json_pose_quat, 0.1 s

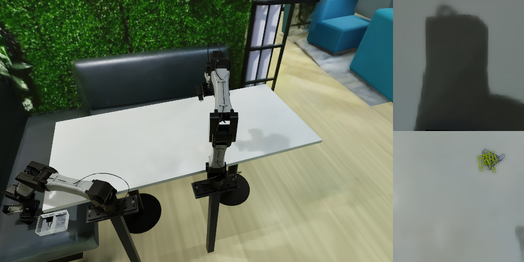R 267 -278 302, 45 -1 -89, -3 -100 -1, 92. L 243 718 -282, 1 32 -95, 100 -4 -1, 71. Camera -618 23 963, 71 -19 -68, -25 -97 0
{"right": {"position": [0.267, -0.278, 0.302], "rotation": [0.001, 0.973, -0.016, 0.231], "gripper": 0.092}, "left": {"position": [0.243, 0.718, -0.282], "rotation": [0.116, -0.713, -0.681, -0.116], "gripper": 0.071}}

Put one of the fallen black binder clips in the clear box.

{"left": {"rotation": [0.116, -0.714, -0.681, -0.114], "gripper": 0.072}}
